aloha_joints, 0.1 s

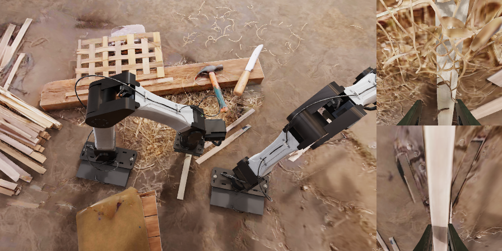R joints -48 109 90 -70 0 -3, 245 -503 113, 0 0 -100, -69 -72 0, 21. L joints -75 105 61 -51 0 -75, 76 -37 18, -3 7 -100, 0 -100 -7, 44. Camera -203 -81 872, 41 7 -91, 20 -98 2
[-1.302, 1.826, 1.065, -0.884, 0.002, -1.304, 0.47, -0.830, 1.906, 1.571, -1.229, -0.002, -0.057, 0.22]

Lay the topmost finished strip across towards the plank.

[-1.275, 1.713, 1.124, -0.994, -0.006, -1.293, 0.31, -0.765, 1.846, 1.494, -1.234, -0.001, -0.136, 0.00]
